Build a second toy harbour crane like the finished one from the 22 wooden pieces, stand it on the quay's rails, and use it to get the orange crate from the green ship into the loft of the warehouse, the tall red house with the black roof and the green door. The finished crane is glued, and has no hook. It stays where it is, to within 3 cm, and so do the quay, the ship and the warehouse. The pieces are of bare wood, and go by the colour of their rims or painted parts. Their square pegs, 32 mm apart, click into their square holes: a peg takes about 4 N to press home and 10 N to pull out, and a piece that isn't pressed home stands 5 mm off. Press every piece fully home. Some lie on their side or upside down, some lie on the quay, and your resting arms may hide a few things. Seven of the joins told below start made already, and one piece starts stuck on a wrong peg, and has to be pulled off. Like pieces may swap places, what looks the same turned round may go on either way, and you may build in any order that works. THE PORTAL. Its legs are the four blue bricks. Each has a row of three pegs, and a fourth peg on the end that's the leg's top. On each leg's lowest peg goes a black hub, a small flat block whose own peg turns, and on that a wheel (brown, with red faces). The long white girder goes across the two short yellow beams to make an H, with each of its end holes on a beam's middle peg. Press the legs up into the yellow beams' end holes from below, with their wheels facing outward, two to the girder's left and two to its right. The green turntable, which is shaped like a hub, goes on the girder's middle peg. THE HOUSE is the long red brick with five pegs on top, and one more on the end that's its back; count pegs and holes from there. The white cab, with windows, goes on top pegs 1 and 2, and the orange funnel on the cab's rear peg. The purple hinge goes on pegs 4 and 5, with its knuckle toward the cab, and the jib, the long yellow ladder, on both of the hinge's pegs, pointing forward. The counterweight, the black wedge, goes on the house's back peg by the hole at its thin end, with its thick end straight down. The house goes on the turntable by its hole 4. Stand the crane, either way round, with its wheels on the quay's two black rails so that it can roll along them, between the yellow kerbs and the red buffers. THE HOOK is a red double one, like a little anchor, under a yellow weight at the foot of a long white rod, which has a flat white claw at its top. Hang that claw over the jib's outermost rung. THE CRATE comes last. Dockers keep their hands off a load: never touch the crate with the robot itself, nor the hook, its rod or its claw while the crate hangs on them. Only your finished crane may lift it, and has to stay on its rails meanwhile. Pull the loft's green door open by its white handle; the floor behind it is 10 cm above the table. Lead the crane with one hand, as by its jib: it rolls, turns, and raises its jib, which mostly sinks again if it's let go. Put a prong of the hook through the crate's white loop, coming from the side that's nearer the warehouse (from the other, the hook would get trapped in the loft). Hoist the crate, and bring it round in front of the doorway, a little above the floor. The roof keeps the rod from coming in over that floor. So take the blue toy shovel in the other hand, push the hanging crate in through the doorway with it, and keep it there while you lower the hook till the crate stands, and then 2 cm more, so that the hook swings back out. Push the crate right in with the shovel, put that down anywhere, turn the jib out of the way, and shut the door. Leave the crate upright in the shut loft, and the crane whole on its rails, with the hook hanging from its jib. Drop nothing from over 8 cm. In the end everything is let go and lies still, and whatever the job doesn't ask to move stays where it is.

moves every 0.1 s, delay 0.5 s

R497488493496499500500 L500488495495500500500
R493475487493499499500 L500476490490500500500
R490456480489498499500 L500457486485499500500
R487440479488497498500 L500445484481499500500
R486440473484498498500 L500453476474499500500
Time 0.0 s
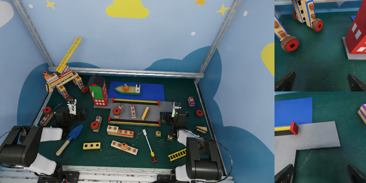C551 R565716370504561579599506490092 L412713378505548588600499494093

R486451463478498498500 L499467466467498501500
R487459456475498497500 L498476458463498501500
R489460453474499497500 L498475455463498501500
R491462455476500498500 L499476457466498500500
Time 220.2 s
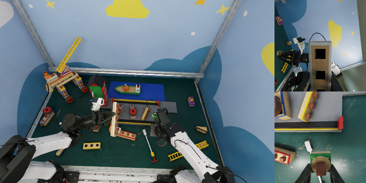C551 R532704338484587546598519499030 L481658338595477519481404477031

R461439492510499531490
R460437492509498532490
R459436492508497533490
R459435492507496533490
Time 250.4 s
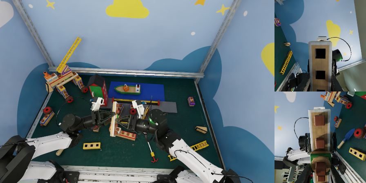C551 R483659328404512525519594527030 L481657337595475518480406474031

R501495501 L498508508497497501490
R501495501 L498508509497496501490
R501494501 L498508509497496501490
R513493498 L498508510497496501490
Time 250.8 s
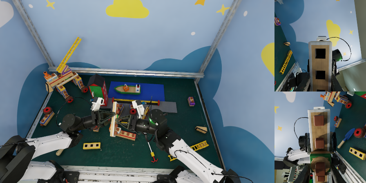C551 R483660328404513526520595525045 L481656336595475517479406474031

R525491495 L498508510497495501490
R538492495499505499500 L498507510497495501490
R544494494498509496500 L497507511497494501490
R530494492499506497500 L497509512496494501490
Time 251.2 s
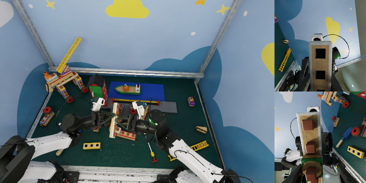C551 R484661328404514526521595524057 L482656335596475514479406475031

R522500498496506493500 L498509512496494501490
R517507507493507489500 L498510512496494501490
R516510516491509485500 L498511513495494502490
R513502520493509484500 L498512513495494502490
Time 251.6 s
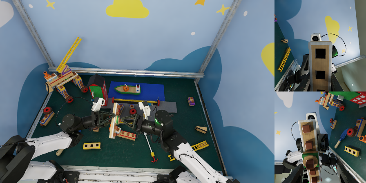C551 R492661329407516532523595520057 L482656334596474513478406474031

R509501522493507483500 L498512514495494502490
R508503524493507481500 L498512514495494502490
R507505525493506480500 L498512514495494502490
R507505525493505480500 L498512514494494502490
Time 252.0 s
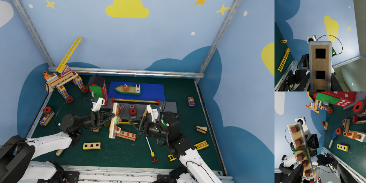C551 R499665328411525537531595510057 L482655334596473512477406473031

R507505524493504480500 L498513514494494502490
R507506524493503480500 L498513514494494502490
R509506524492502480500 L498513514494494502490
R510505524492501479500 L498512514494494502490
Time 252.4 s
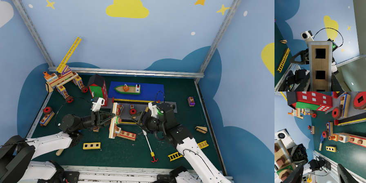C551 R503671336423550540550586490057 L482655334596473512477407473031

R511505524492500479500 L498513514494494502490
R514506524492500479500 L499512512495495502490
R517508523491500479500 L499512511495495502490
R518510523490500478500 L499512510495496502490
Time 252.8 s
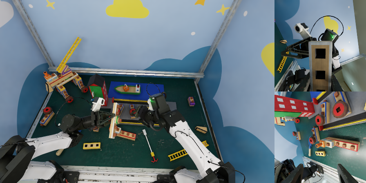C551 R505677344439571535567570475057 L482655334596473512477407473031

R520512523490500478500 L499511510495496502490
R521513522489500478500 L499511510495496502490
R524518520488499478500 L499511509495496502490
R525521520488499478500 L499511510495496502490
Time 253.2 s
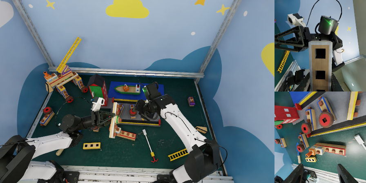C551 R508682352457586526580550466057 L482655334595473513477406473031

R520514511491498484500 L499511510495496502490
R517517507493498487500 L499511510495496502490
R515519505494498490500 L499511509495496502490
R512522509496499491500 L499511510495496502490
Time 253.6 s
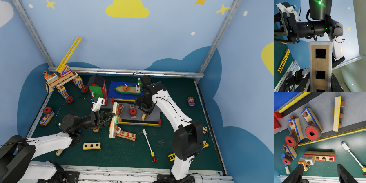C551 R511688360474595516587530461057 L482655335595473513477406473031

R509517509497499494500 L499510508496496502490
R505514507499499497500 L499510507496497502490
R502511506 L499509507496497502490
R501513504 L499509506497497502490
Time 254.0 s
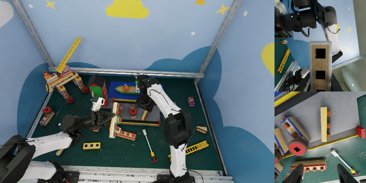C551 R517697365494600503591507459057 L482655335595473514477406474031

R502512502 L499508506497497502490
R501509503 L499508506497497502490
R501507505 L499508506497497502490
R501507504 L499507505498497501490
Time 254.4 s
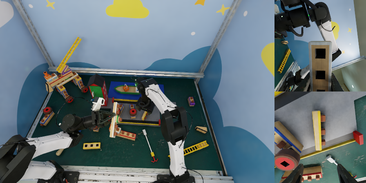C551 R520705367500600498591499459057 L482656335595474515478406474031

R501507503 L499506505498497501490
R501507502 L498506505498497501490
R501507502 L498506505498497501490
R501505502 L498506505498497501490
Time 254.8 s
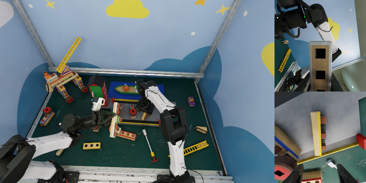C551 R520709367501600499591499459057 L482656335596474515479405475031

R501502502 L499506504498498501490
L498506505498498501490
L499506504498498501490
L499506504498498501490
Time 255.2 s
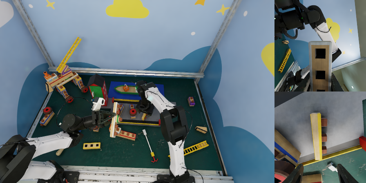C551 R520712367501600499591499459057 L482656336595475515479405476031

L499506504498498501490
L499506504498498501490
L499506504498498501490
L499506504498498501490
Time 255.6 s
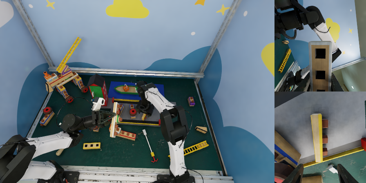C551 R520713367500600500591500459057 L482656336595475515479405476031

L499506504
R499498500 L499506503
R499498501 L499505502
R498498501 L499504501
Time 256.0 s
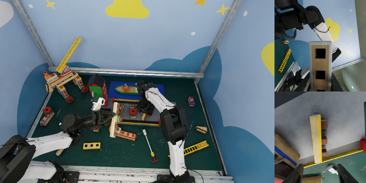C551 R521713368500600500592500460057 L482656336595475516479405476031

R498498501 L499504501
R498498502 L499504501
R498498502 L499504501
R498498502 L499504501
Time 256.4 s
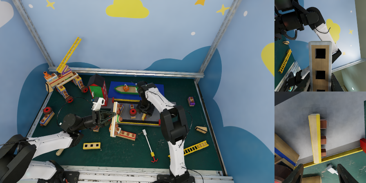C551 R521713367501600499592499460057 L482657336595475517479405476031

R498498502 L499504501
R498498502 L499504501
R498498501 L498503500
L499503500
L498503500
L498503500
R499507499 L498503500
R498514498499499500500 L498503500
R498515498 L498503500
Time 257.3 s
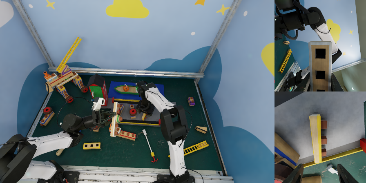C551 R521713367501600499592499460057 L482657337595475517479405477031

R499520497 L499502500
R500521496
R499520496
R499518497
R499516497
R499516497
R499516496
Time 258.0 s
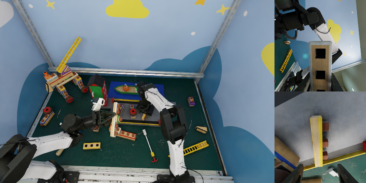C551 R520715368500600499592499460057 L482658337595476518480405477031

R499517496
R500515496
R500512496499499500460
R500509496499499500460
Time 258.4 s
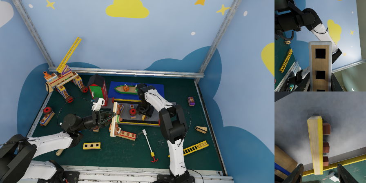C551 R520719368500600499592499460057 L482658337595476518480405478031

R499507496499499500462
R500507495498499500474
R500507495498499500474
R500507495498499500474
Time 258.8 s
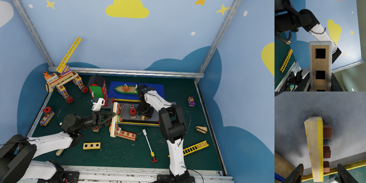C551 R520722368500600499592499460048 L482658337595476518480405477031

R500507495
R500507495
R501507495
R501507496
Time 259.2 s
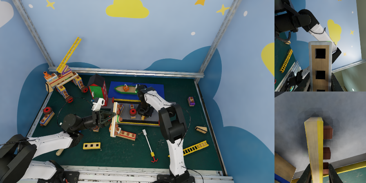C551 R520722368500600499592499460026 L482658337595476518480405477031

R501507496
R501507496
R501507496
R501507496
R501506496
R501506496
R501506496
R500506496
R500506496
R501506496499500500517
R501506496499500500517
R501506496499500500516
hold
R498496503
R499495503
R499495503
R497497501
R495499500
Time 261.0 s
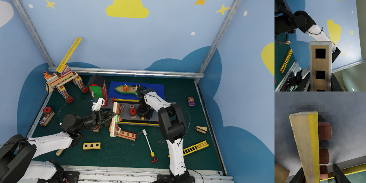C551 R521725366500600496592498461043 L482658337595476518480405477031

R496499500
R497499500
R498498500
R498498500
R499498500
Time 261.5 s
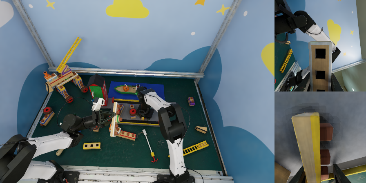C551 R520725366500600497592499461043 L481658337595476518480405477031

R499498500
R499498500
R499497500
R498497500
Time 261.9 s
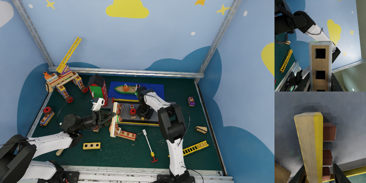C551 R520725366500600497592499461043 L481658337595476518480405477031

R499497500
R499498500
R499498500
R498497500
R499498500
R498496500502502500500
R497495500502503500500
R497495500502503500500
R498495500502503500500
R498496500
R499498500501501500500
R499498500
R499498500
R499498500
R499498500
R499498500
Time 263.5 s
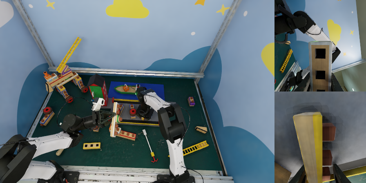C551 R520725366500600497592499460043 L481658337595476518480405477031

R499498500
R499498500
R499498500
R499498500
R499498500
R499498500
R499498500
R500498500
R500498500500500500460
R500498500500500500460
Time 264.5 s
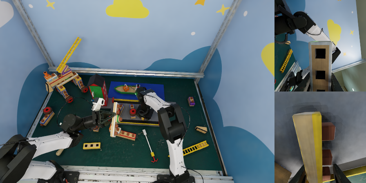C551 R520725366500600498591499460043 L481658337595476518480405477031

R501498500500500500475
R501498500500500500474
R501498500500500500474
R501498500
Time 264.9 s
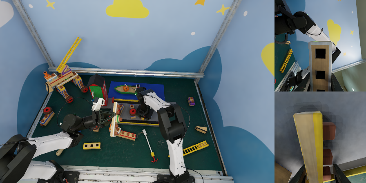C551 R520725366500600498591499460034 L481658337595476518480405477031

R502498500
R501498500
R501498500
R501498500
R501498500
R501498500
R501498500
R501498500
R501498500
R501498500
R501498500
R501498500
R501485500 L502505504496499502490
R501471499 L504509507492499505490
R505463490505501500490 L506513510488499507490
R508457483511501500490 L507513513486498507490
R511458475514502499490 L508512515485498507490
R512468471516503499490 L509511515485497507490
R512478473518503499490 L509512515484498508490
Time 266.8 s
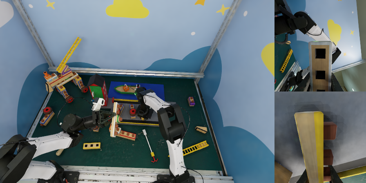C551 R520725366501600498592498460026 L482659337596477518481404478031

R513484473519504499490 L509511514484498508490
R508488488516504499490 L507508510488498506490
R505485491518503501490 L506509510487498506490
R505485489519502502490 L507510509486499506490
